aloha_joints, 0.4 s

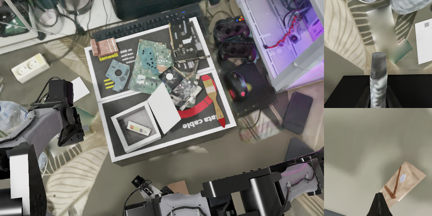R joints 86 136 74 -26 1 55, 21 75 90, 1 4 -100, 51 -86 -3, 0. L joints -11 110 56 -33 -6 -102, 312 274 175, 6 11 -99, 100 1 6, 22. Camera 81 56 1038, 25 -7 -97, -28 -96 0
[-0.200, 1.925, 0.983, -0.580, -0.111, -1.785, 0.24, 1.506, 2.365, 1.297, -0.457, 0.012, 0.967, 0.00]

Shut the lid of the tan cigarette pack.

[-0.247, 1.653, 0.980, -0.819, -0.017, -1.625, 0.13, 1.505, 2.355, 1.286, -0.456, 0.013, 0.964, 0.00]
